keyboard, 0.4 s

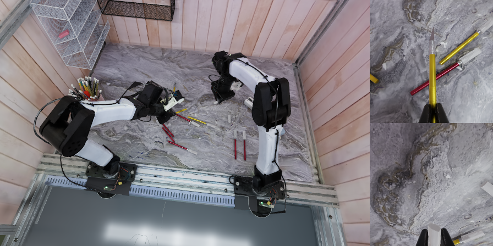R 180 782 544, -4 100 -2, 49 0 -87, 11. L -35 781 468, 59 75 31, 46 0 -89, 6. Camera 850, 2 88 47, 100 -2 0

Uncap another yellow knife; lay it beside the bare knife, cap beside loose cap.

R> d13 f4 w2 k1 q16 j1 x11 L> a14 f3 w35 i1 q16 x6
